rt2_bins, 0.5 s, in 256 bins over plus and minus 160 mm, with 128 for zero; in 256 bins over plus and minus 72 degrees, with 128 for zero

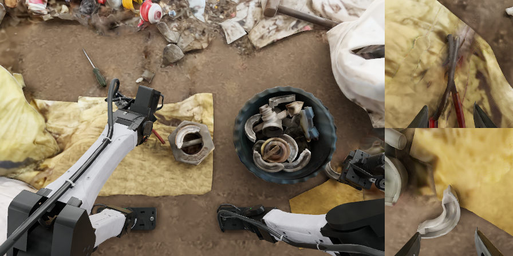R 153 -519 75, -10 -13 -99, -84 54 2, 59. L 333 185 69, 35 34 -87, 67 -74 -1, 49. Camera 141 -2 710, 25 -2 -97, 0 -100 2

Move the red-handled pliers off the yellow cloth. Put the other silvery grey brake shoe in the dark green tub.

0 121 125 94 127 128 136 87 144 138 99 128 127 128 116
